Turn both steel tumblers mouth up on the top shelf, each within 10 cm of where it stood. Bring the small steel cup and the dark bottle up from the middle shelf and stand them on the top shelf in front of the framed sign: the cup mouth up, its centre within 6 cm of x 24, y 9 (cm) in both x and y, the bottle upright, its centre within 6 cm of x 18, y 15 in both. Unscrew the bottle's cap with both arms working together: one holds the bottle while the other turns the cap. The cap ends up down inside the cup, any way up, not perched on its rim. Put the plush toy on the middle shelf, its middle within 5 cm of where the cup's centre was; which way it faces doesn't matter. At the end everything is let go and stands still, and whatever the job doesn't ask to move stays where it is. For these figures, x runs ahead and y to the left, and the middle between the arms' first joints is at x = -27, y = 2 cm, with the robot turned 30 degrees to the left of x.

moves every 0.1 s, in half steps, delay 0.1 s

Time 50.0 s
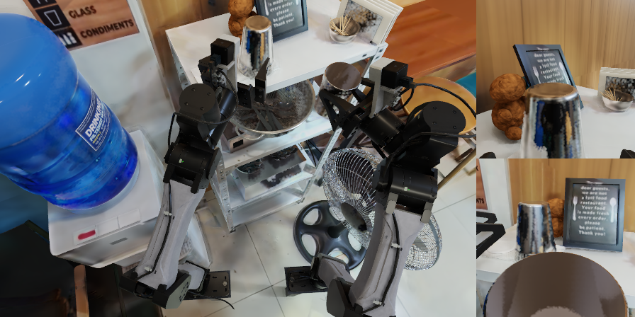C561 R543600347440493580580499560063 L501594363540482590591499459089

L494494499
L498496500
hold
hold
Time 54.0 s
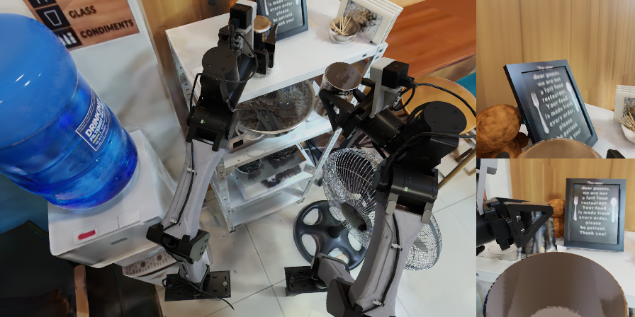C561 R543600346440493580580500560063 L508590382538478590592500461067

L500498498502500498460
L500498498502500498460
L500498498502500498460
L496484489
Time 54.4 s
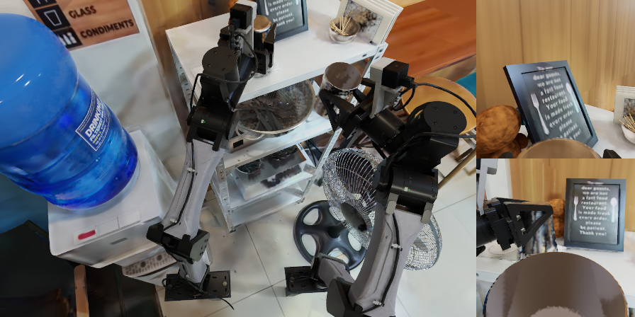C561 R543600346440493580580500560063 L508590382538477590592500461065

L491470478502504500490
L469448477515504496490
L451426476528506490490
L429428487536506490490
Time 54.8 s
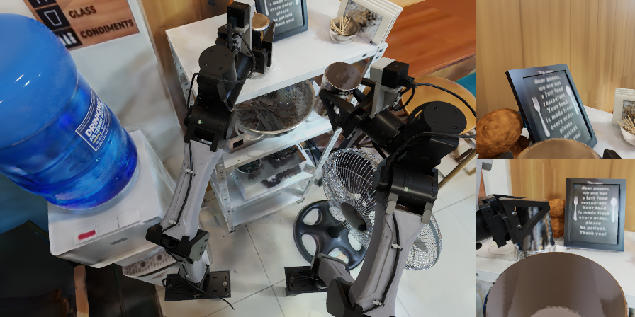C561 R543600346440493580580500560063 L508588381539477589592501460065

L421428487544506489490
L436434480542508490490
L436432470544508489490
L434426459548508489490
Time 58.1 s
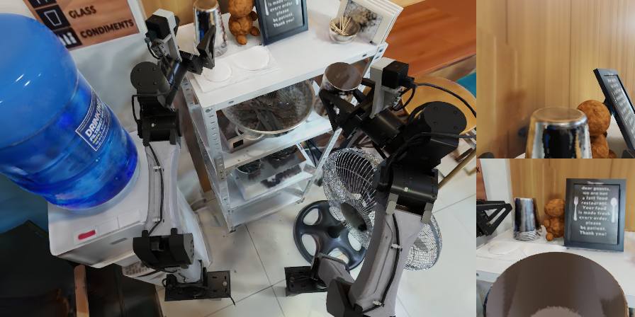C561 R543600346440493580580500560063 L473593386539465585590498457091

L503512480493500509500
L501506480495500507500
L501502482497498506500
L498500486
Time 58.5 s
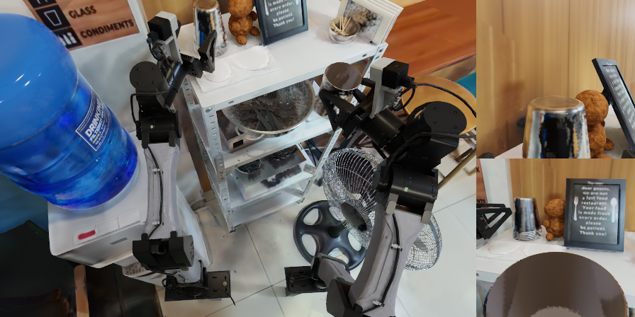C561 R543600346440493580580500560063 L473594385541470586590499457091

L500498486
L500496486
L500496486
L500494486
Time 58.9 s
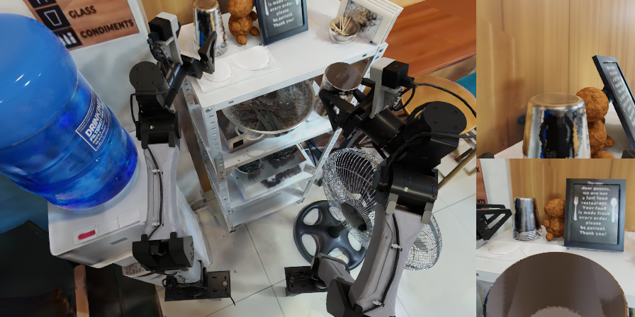C561 R543600346440493580580500560063 L473595385541471587590499457091

L500496490
hold
L500504502
L499504506
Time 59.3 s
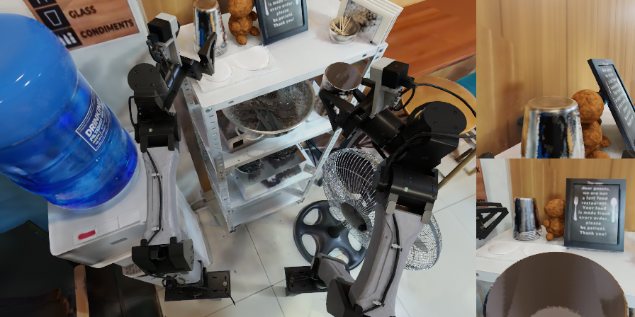C561 R543600346440493580580500560063 L474594383541470586591501458091

L499504504
L499502504
L499502504
hold
L499502504
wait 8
L505496531498498500500
L510492554498496498500
L510492554
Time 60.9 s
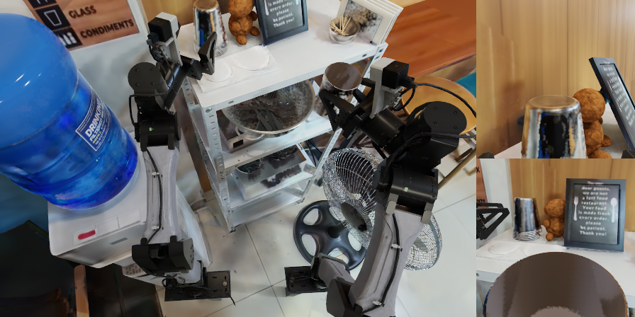C561 R543600346440493580580500560063 L473594385541471587591500458091

L513492549496494497500
L518486537
L522474530504496499500
L518480525
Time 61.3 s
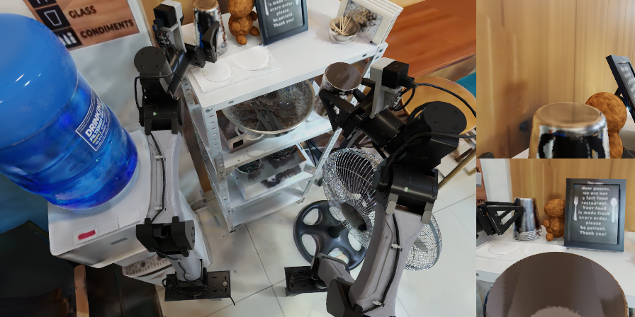C561 R543600346440493580580500560063 L475594394540472587591499458091

L513488522
L511488520
L514486514
L516484513504496501500
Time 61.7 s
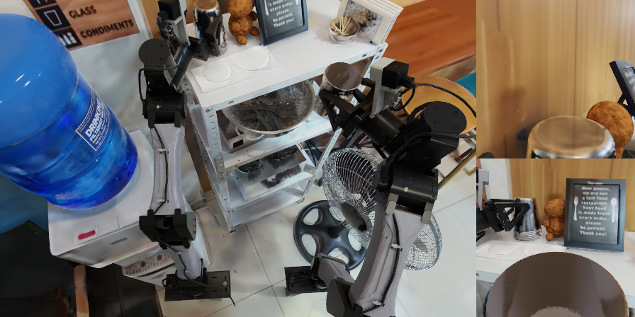C561 R543600346440493580580500560063 L476592397540471587591499458091

L516484513504498501500
L516486515506498501500
L512490512
L511494508
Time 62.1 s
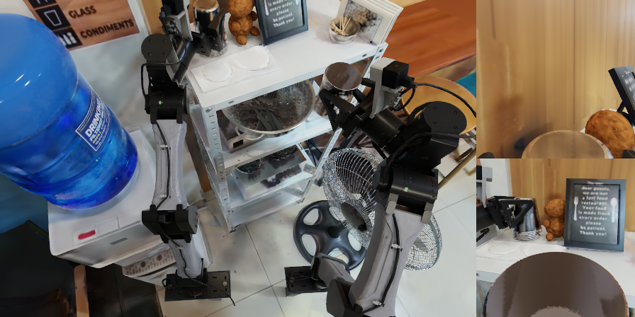C561 R543600346440493580580500560063 L478590399540470587591500458091

L508492503
L506490499
L506488499
L506490499
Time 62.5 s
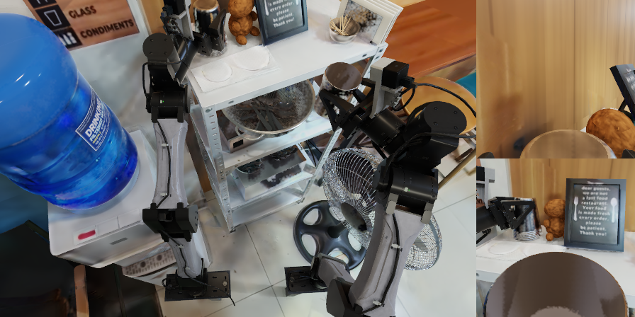C561 R543600346440493580580500560063 L478591400540470587591501458091

L506490499
L504496503
L500500502
hold
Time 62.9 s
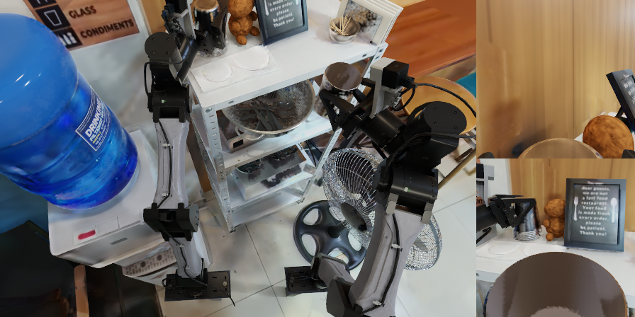C561 R543600346440493580580500560063 L479589399539469586591501459091

L500504502
L500504502
L500504502
L500504502
L500504502
L500504502
L500504502
L500504502
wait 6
L502504502
hold
L500502500498500500460
L500502500498500500460
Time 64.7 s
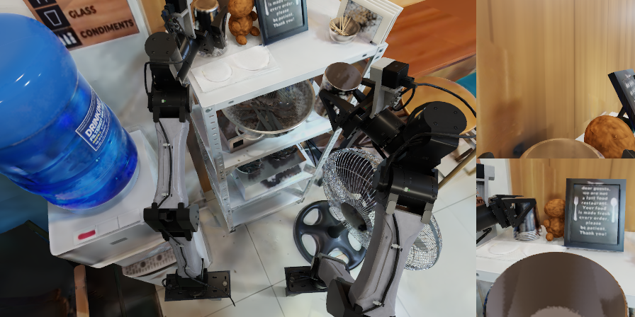C561 R543600346440493580580500560063 L479590400539469587591501459082

L500500500500500500460
L500500500500500500460
L500500500500500500460
L500500500500500500460
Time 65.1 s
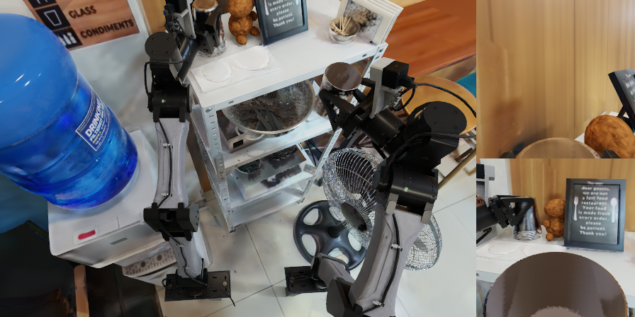C561 R543600346440493580580500560063 L479590400539469587591501459064

L499478492507500497490
L497456483515502496490
L491436470530504493490
L487418455544506489490
L479418444553510486490
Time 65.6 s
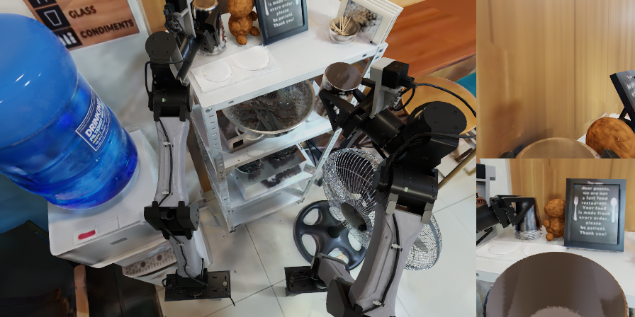C561 R543600346440493580580500560063 L479589400539466586591501459064

L472424437557512485490
L464424423555512482490
L465430415551514482490
L473438415545514485490
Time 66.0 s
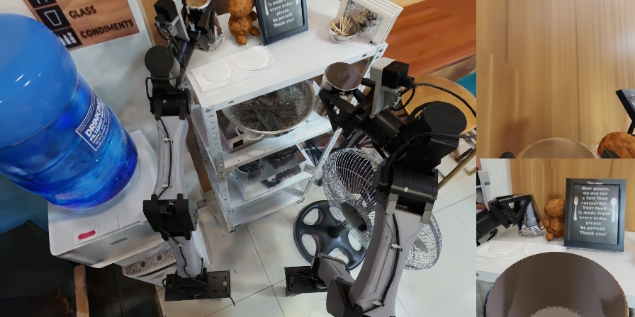C561 R543600346440493580580500560063 L475588401538452579590501457064

L476446419541514486490
L485456431530510491490
L491464440523508494490
L496472449515506496490
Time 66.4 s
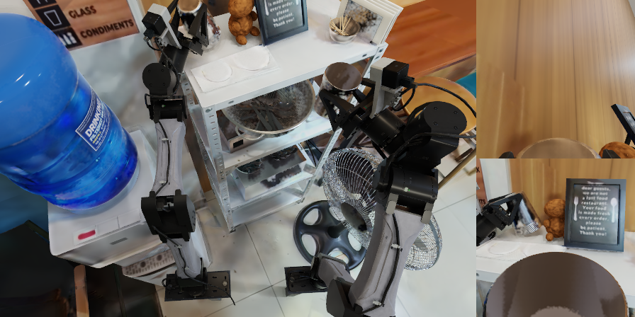C561 R543600346440493580580500560063 L471587397537438569589500454064

L497478457511504498490
L497484465506504499490
L496490471
L496496477500504498490
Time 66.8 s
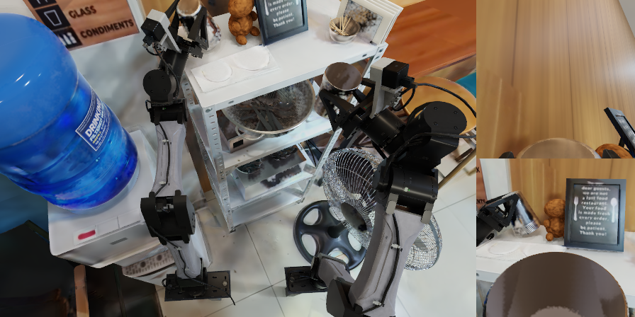C561 R543600346440493580580500560063 L471587394537435566588502453064

L495494479
L494494485
L496494487
L496494487
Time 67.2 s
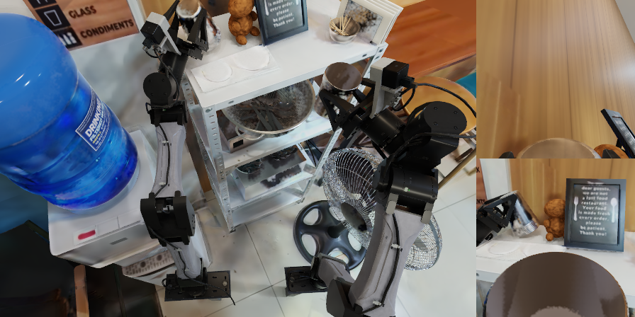C561 R543600346440493580580500560063 L471587393537434565588502452064

L496494487
L496494487
L496494489
L497494491
L499494492
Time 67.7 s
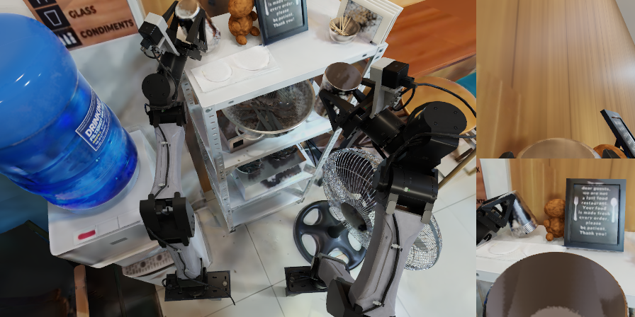C561 R543600346440493580580500560063 L470587392537434565588501452064

L501492492
L501494494
L501494496
L501494496
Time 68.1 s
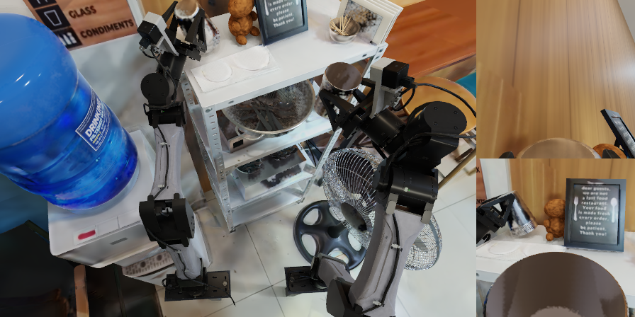C561 R543600346440493580580500560063 L470587392537435566587500451064

L501494496
L501494496
L501494496
L501494496
L501494496
L501496496
L501496496
L501496496
L501496496
L501496496
L501496496
L501496496
L501496496
L496502485504500501507
L492508474
L487510468
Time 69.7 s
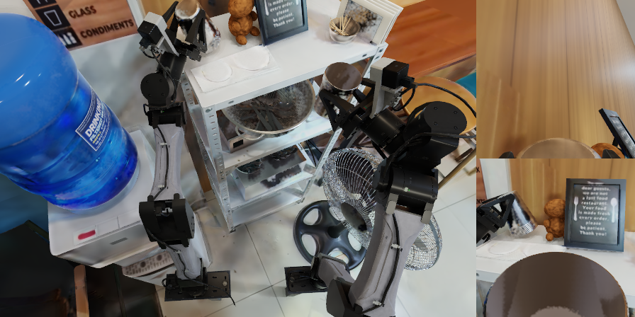C561 R543600346440493580580500560063 L470587391538435566587501451064

L483510469
L482510473
L482510473500502500500
L484512473
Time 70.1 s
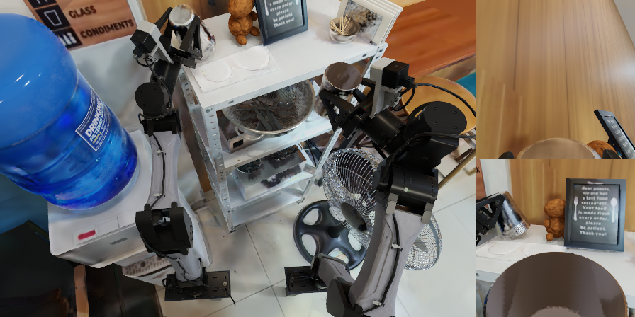C561 R543600346440493580580500560063 L468587385538434566588502452064

L484514473
L484516473
L484518473
L482522475
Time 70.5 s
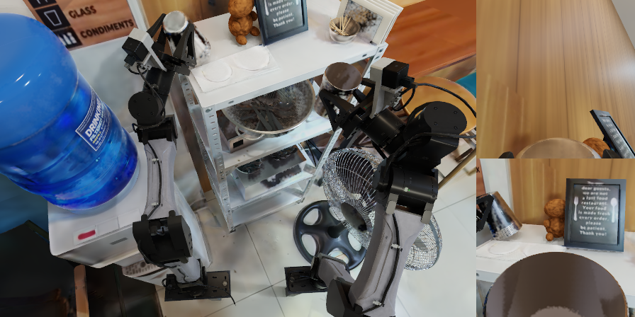C561 R543600346440493580580500560063 L465587379538435565588503452064

L483526477
L483528481
L485530490
L486532498
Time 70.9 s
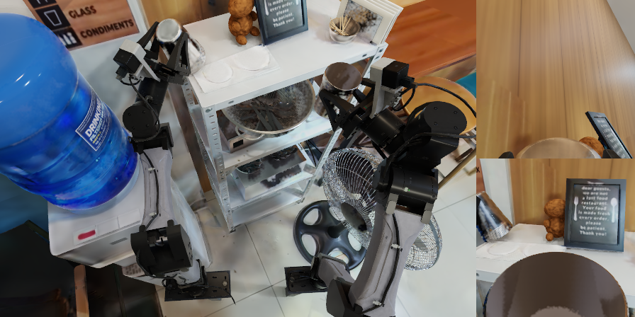C561 R543600346440493580580500560063 L462587373538433564588504452064

L491530507496504497500
L493532509494504497500
L490534511492504497500
L488538510490502496500
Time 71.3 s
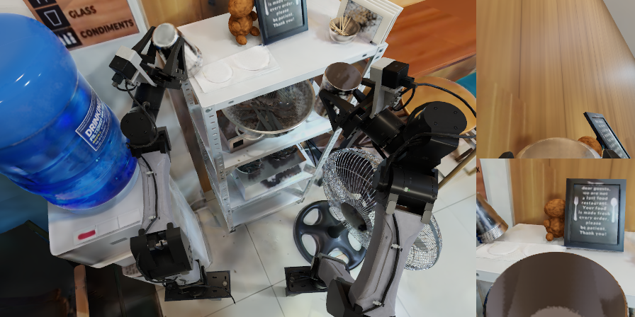C561 R543600346440493580580500560063 L461587370538432563588505452064

L486540512488502496500
L489540517488502496500
L492538523488502496500
L494536527488504496500
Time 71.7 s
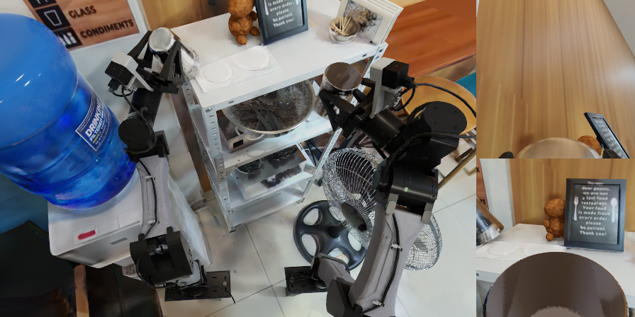C561 R543600346440493580580500560063 L459588368537432563588504453064

L496536528488504496500
L496536528488504496500
L496536528490502498500
L496534528490502498500
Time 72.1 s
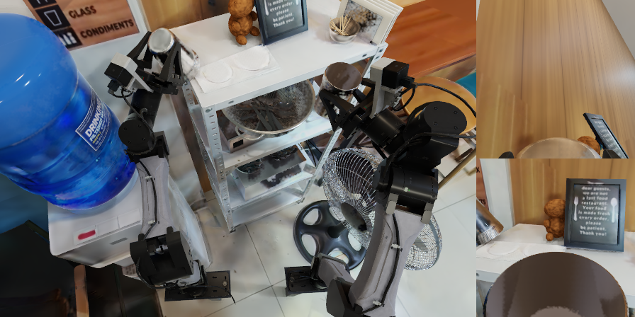C561 R543600346440493580580500560063 L459588367537431563588504452064

L497532530488502498500
L497532532486502498500
L497532532486502498500
L495532530486502500500
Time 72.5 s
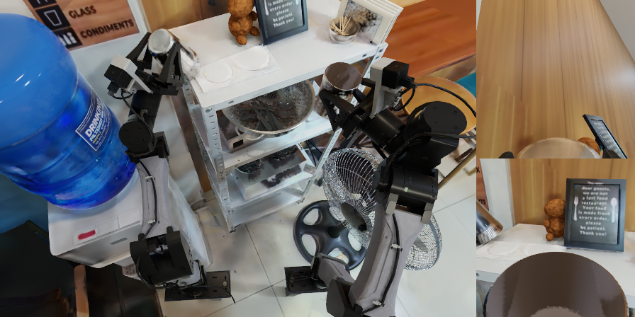C561 R543600346440493580580500560063 L459588367537430562588504452064

L494512523490500498490
L496494515494498499490
L497468520501498496490
L498444526505496493490
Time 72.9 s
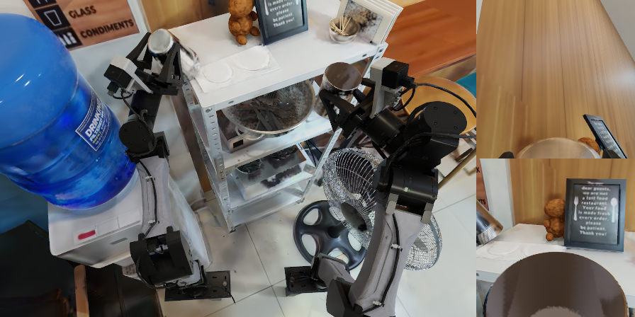C561 R543600346440493580580500560063 L459588367537431562588504452064

L503434543518494489490
L508430550529492484490
L507442532529490486490
L504458525529488484490
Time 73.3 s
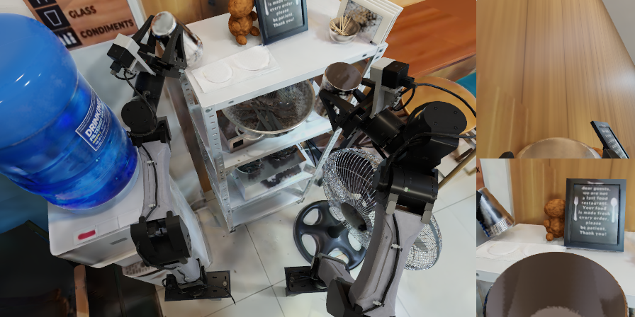C561 R543600346440493580580500560063 L461585378536430561587501450064

L505462509533486485490
L510456502536488488490
L508456489534488489490
L499462480530488493490
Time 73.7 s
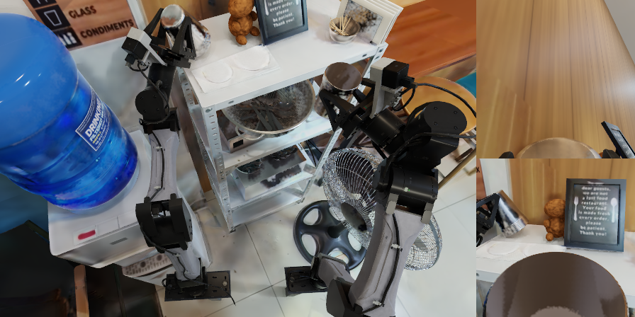C561 R543600346440493580580500560063 L463586386532426559587499451064

L498470477523490494490
L499476482521492493490
L501480484519492495490
L500486490517492495490
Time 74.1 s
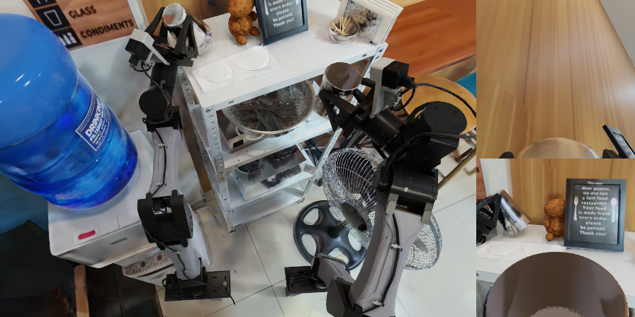C561 R543600346440493580580500560063 L464586386531424557588500452064

L499490492515492494490
L499494494515492494490
L499496496513494494490
L496496497513494494490
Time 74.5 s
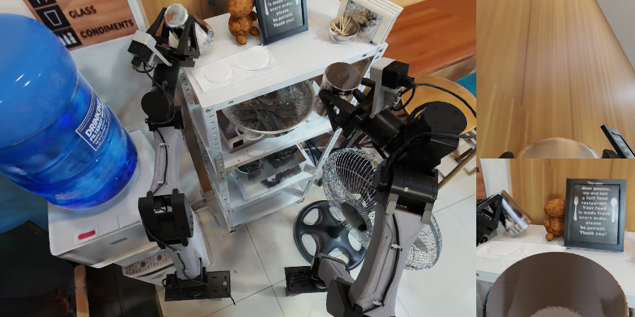C561 R543600346440493580580500560063 L465587386531423555588501452064

L496494499511494494490
L496496499509494493490
L496494501507494493490
L496494501507494493490
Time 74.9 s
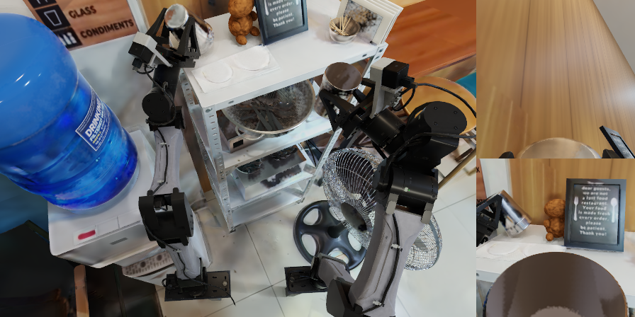C561 R543600346440493580580500560063 L465587386531422554588502452064

L496494501507494493490
L496494499507494495490
L496494499507494497490
L496494497
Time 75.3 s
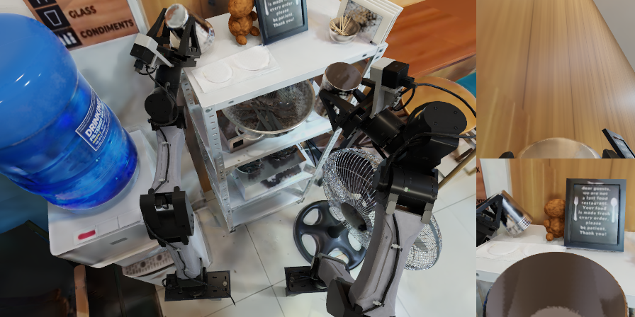C561 R543600346440493580580500560063 L465587386528420553589500454064

L498494498
L500494498
L501494496
L501494496
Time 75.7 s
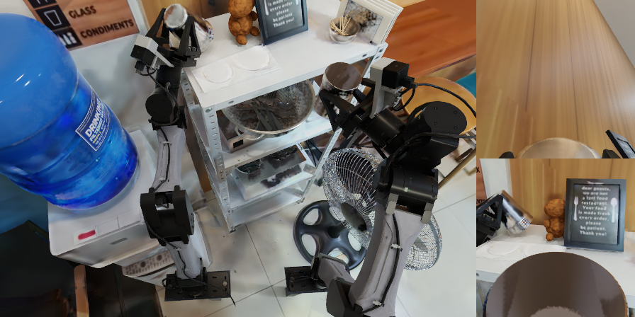C561 R543600346440493580580500560063 L464587386527419552589500455064

L501494496
L501494496
L501494496
L501494494
L501494494
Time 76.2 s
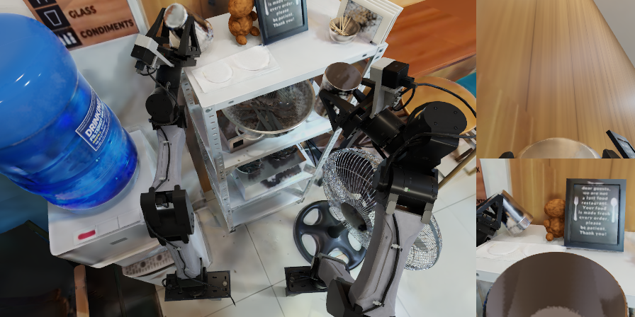C561 R543600346440493580580500560063 L464587387527419552589501455064

L501496494
L501496496
L501496496
L501496496
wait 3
L498508486500502502508
L494518475502502502500
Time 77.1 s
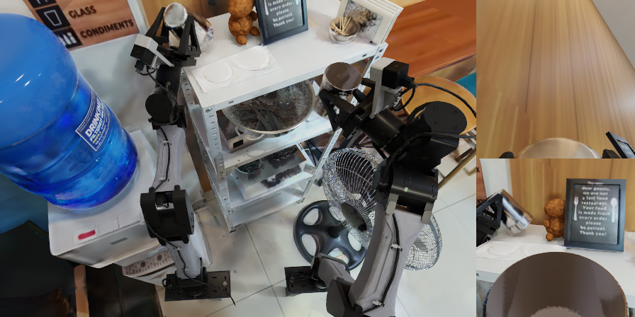C561 R543600346440493580580500560063 L464586386527419552589501455064

L492524472497502504500
L491520468
L488520476491502503500
L487522480487504504500
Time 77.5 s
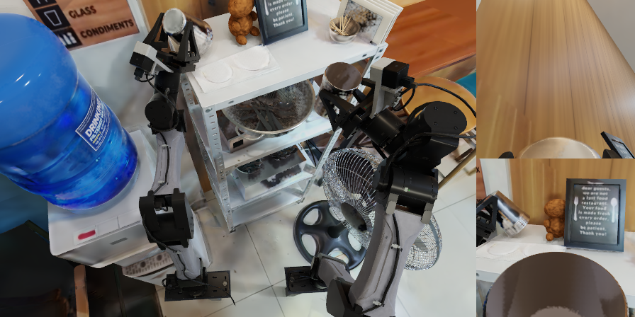C561 R543600346440493580580500560063 L464587382527418550590502456064

L487526480485504504500
L489528482483504505500
L490530486481504505500
L491532491479504505500
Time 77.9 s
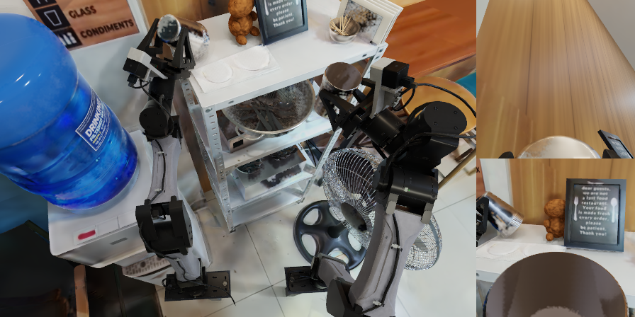C561 R543600346440493580580500560063 L462588378528419552590503456064

L489536494475506504500
L488538498473506506500
L488540500469506505500
L491542505469504505500
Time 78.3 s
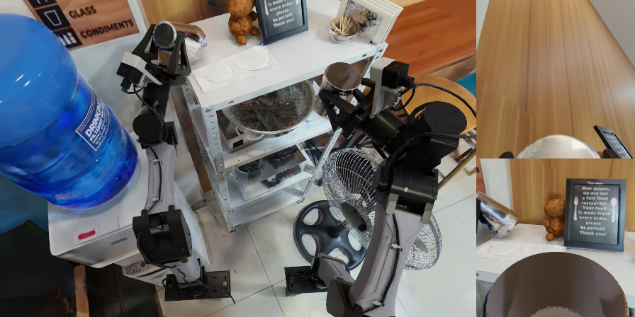C561 R543600346440493580580500560063 L460588374531422555590505456064

L494542509471504504500
L494540511473504502500
L491538509475504502500
L489536506478502500500
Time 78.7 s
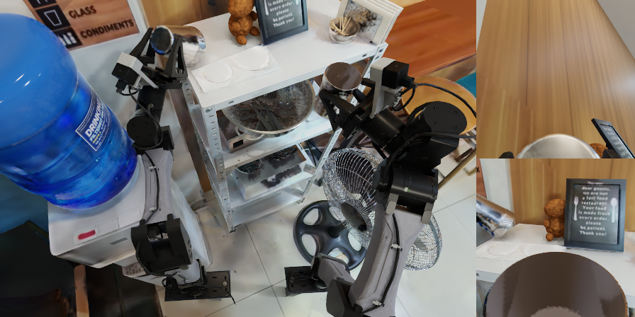C561 R543600346440493580580500560063 L459589372533426559590505456064

L489534506478502500500
L493534509480502499500
L494532511482502499500
L494532511484502497500
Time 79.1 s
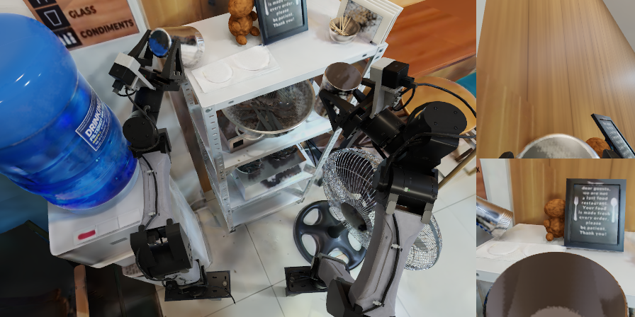C561 R543600346440493580580500560063 L459589371534429561590505456064

L494532511484502497500
L494532511484502497500
L496530514486504498500
L499526518488504498500
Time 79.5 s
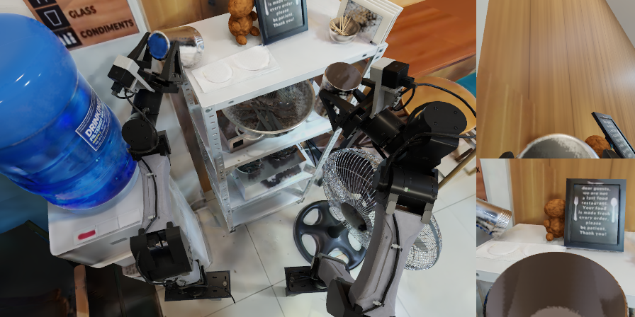C561 R543600346440493580580500560063 L458590370534430563590504456064

L499522520490504498500
L499518516492502499500
L498510510
L499502506
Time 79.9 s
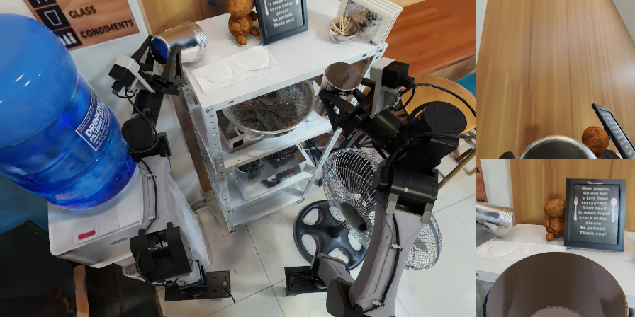C561 R543600346440493580580500560063 L458592371534433566589501454064

L498494500
L499492496
L499490496506498501500
L501492496
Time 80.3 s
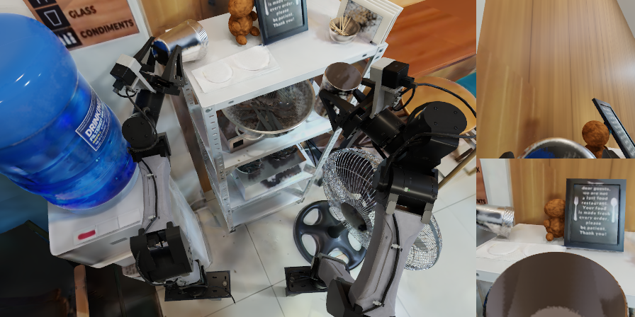C561 R543600346440493580580500560063 L458594373535435567589500454063

L499490494
L499490492
L499488492506498501500
L501488492
L501488492
L499488492
L499488492
L499488492
L501488492
L501488492
